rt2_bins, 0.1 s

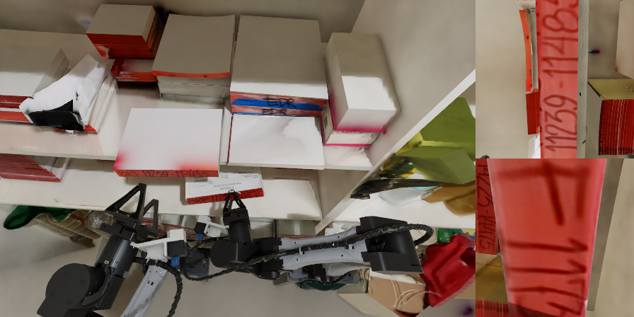R 151 57 217, 97 21 -10, 8 13 99, 35. L 70 222 409, 97 -24 -1, -1 0 -100, 82. Camera -96 39 887, 48 1 -87, 5 -100 1

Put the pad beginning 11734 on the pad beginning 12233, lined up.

0 130 128 126 123 127 127 255 128 128 128 128 128 128 30
